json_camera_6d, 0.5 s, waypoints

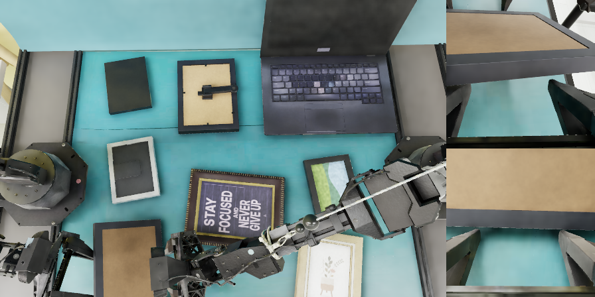R -126 280 768, -64 32 69, -16 -94 29, 65. L -270 275 707, 85 36 40, -10 83 -55, 65. Camera 830, 0 -29 -96
{"right": {"position": [-0.126, 0.280, 0.768], "rotation": [-0.750, -0.079, -0.657, -0.157, -0.943, 0.293], "gripper": 0.065}, "left": {"position": [-0.270, 0.275, 0.707], "rotation": [0.526, -0.424, -0.738, -0.098, 0.831, -0.547], "gripper": 0.065}}

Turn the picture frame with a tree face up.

{"right": {"position": [-0.125, 0.278, 0.769], "rotation": [-0.753, -0.086, -0.653, -0.150, -0.943, 0.297], "gripper": 0.065}, "left": {"position": [-0.268, 0.278, 0.702], "rotation": [0.518, -0.420, -0.745, -0.112, 0.830, -0.546], "gripper": 0.065}}
